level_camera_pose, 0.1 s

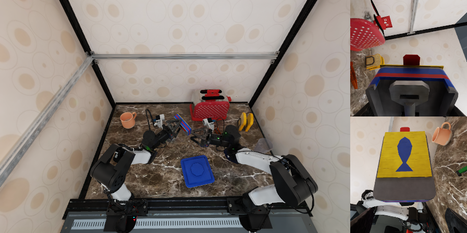R 94 641 407, -98 2 22, 7 97 23, 94. L 26 623 472, 79 -21 57, -8 -97 -25, 76. Camera 879, 0 77 64, 100 0 0
R523660352402502522507597523094 L507656368579479557492403475076

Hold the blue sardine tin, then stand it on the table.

R520658355403501524507597525094 L507656368579479557492403475065
